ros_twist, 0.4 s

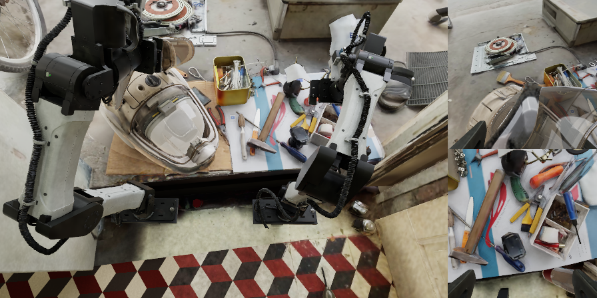R 280 -328 249, 42 -3 -91, -5 -100 1, 93. L 267 160 450, 89 -10 -45, -17 -98 -12, 71. Camera -196 -11 842, 46 -2 -89, 1 -100 2

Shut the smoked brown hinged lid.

right_twist: {linear: {x: 0.000, y: 0.000, z: 0.000}, angular: {x: 0.00, y: 0.00, z: 0.00}}
right_gripper: {position: 0.094}
left_twist: {linear: {x: -0.072, y: -0.125, z: -0.088}, angular: {x: 0.91, y: -0.05, z: -0.36}}
left_gripper: {position: 0.091}
